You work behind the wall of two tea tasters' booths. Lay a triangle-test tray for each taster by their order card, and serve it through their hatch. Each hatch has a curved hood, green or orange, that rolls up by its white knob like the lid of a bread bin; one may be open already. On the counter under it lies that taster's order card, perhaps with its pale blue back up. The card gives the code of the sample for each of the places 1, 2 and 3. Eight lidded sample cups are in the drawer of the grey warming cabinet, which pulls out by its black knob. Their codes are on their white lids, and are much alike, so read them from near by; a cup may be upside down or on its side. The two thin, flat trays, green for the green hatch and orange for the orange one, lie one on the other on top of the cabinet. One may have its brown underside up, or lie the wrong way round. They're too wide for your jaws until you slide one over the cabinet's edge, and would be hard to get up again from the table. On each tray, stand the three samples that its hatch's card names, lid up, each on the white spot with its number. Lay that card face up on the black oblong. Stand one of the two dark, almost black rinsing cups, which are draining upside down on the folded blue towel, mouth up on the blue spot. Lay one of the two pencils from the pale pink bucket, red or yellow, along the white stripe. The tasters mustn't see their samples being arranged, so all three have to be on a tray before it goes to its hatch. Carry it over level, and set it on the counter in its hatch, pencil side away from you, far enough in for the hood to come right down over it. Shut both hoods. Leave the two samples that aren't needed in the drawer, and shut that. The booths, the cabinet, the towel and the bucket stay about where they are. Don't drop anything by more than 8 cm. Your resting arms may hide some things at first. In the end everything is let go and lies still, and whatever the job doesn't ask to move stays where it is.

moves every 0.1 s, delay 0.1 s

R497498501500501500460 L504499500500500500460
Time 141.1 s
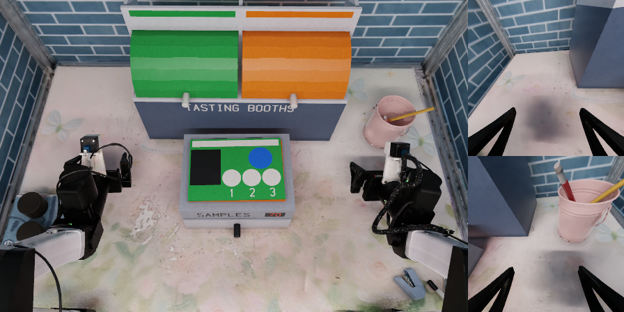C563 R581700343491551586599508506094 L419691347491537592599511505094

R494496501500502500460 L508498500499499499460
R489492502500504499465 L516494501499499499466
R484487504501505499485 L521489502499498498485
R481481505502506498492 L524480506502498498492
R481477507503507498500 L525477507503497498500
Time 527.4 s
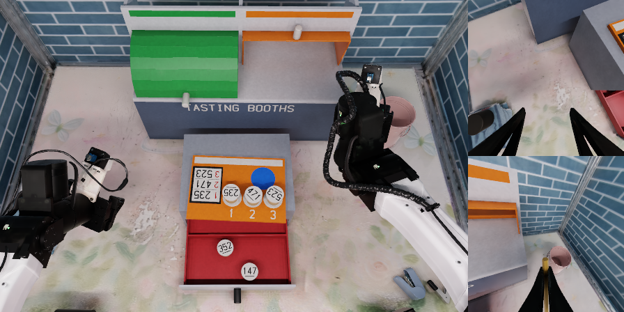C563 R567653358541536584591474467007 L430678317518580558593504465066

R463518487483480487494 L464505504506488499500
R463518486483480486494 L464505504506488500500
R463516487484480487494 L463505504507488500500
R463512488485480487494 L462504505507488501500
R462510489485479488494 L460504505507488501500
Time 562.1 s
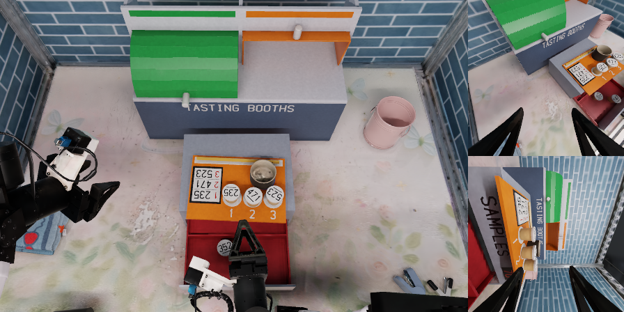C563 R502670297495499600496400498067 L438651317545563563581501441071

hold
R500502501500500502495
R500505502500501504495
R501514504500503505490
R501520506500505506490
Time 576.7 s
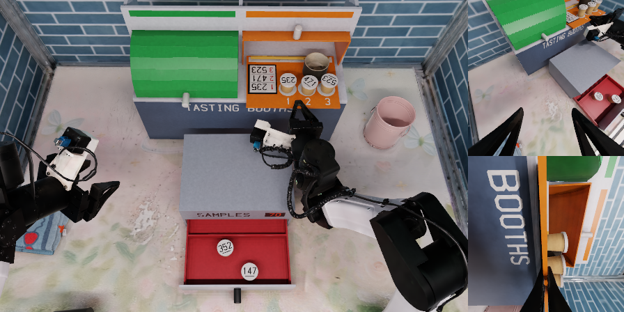C563 R535669368499499600496400499007 L438651317545563563581501441071

R500502500499501500516 L500500500500500500490
R500509498497500499500 L500500500500500500490
R500510498497500499500 L500500500500500500490
R500510498497500499500 L500501500500500500490
R500510498497500499500 L500500500500500500490
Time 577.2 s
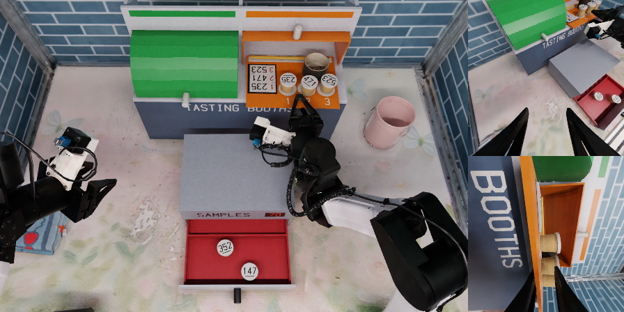C563 R535667368499496600498400496025 L438651317545563563581501441054

R501509498497500499500 L500501500500500500494
R501508498
R501508499
R501507499
R501506499
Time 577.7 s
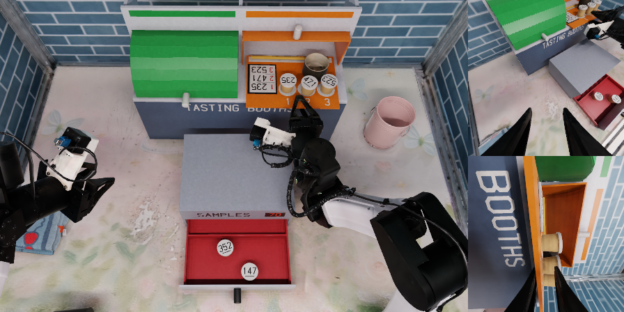C563 R535668368499497600498400497025 L438651317545563563581501441046

R501505495 L503501497499498500500
R501503490499501499500 L506501495498495500500
R501502482498500501500 L511501490497491500500
R501497476497500502500 L515501486496487501500
R499497478491497505500 L516502484496483501500
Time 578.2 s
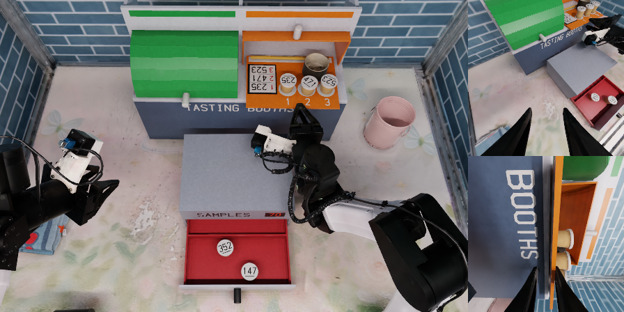C563 R536672365500502600496400502025 L441650315545563563582500442046

R498504483485494506500 L514502484496481502500
R499506490481492508500 L513503484496479502500
R497510492478490509500 L511503484497477502500
R498507494476489511500 L511503483498476502500
R496500496476489513500 L509502484499476501500
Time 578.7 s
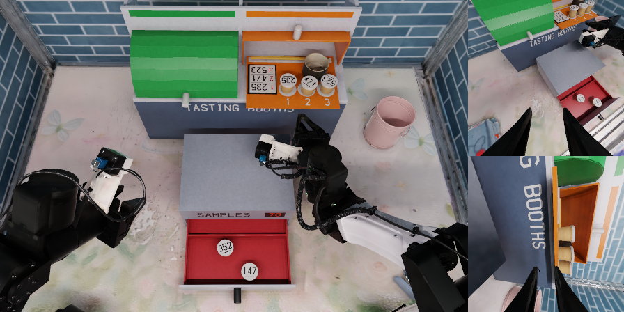C563 R536674359493520598504402520025 L455649305539566564586498449046

R494492497477488514500 L509503485501476500500
R494489495478488515500 L509502487502476499500
R494489494477487515500 L512504487502478498500
R494489492477487515500 L514507489502479498500
R493486492478487515500 L515510489502480498500
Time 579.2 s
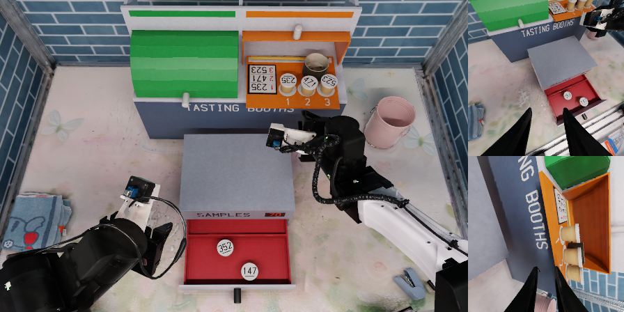C563 R537672360478542588517413546025 L466652294532568566592496461046

R493485491478487515500 L517511488503482497500
R493485491478487515500 L517513488503483497500
R493488491477487515500 L517516488503484497500
R493494491476487515500 L516518489503485498500
R492499489475487515500 L516521489503486499500
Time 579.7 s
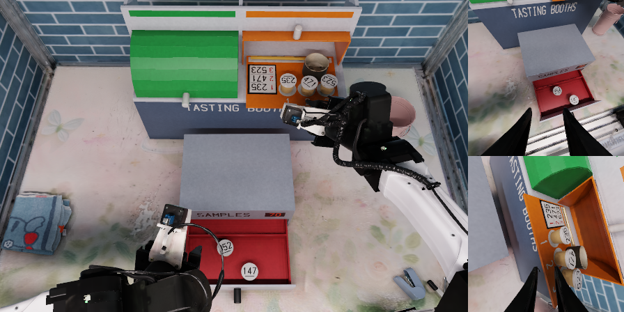C563 R537665360460554574525429566025 L478662286524571566596494472046

R493499488475487515500 L515524489503487500500
R493496488475486515500 L515525489503488500500
R493496489476486516500 L515526490504488500500
R494497488476486516500 L516527490504488500500
R494500488477487515500 L517528490504489500500
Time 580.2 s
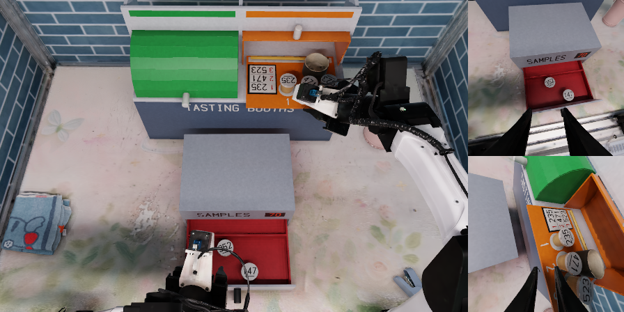C563 R537663361443562553527453584025 L486675278515574565598495483046

R495501490478487515500 L517527490504490500500
R495500489483489512500 L512516494505493500500
R496499492488491510500 L514515493505493500500
R496497494491493508500 L515517492505492500500
R497494499495494506500 L517524491504493501500
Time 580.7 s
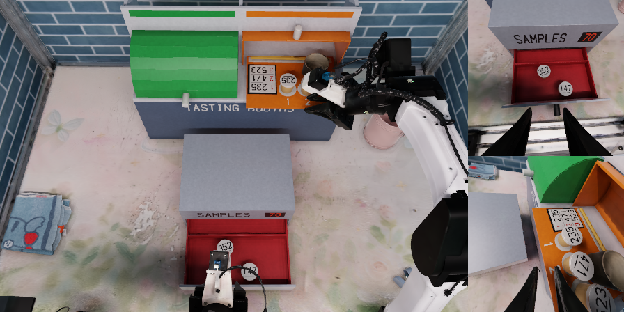C563 R537665362431563535525475594025 L493687272508576565600496493046

R498494500497496505500 L514527492504494502500
R498495498498496504500 L509521495504495502500
R498495497499496504500 L507517497504497501500
R498495498499497503500 L504514500504499501500
R498496497499497503500 L501513501504500502500
